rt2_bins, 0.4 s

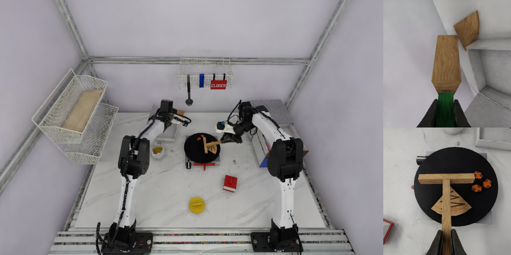R 429 -118 132, -5 63 -77, 100 7 0, 11. L 640 162 118, 81 -8 -58, -50 41 -76, 17. Camera -126 54 890, 65 -1 -76, 0 -100 1

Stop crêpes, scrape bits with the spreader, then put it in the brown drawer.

0 128 128 128 128 128 128 255 131 129 132 131 131 130 255
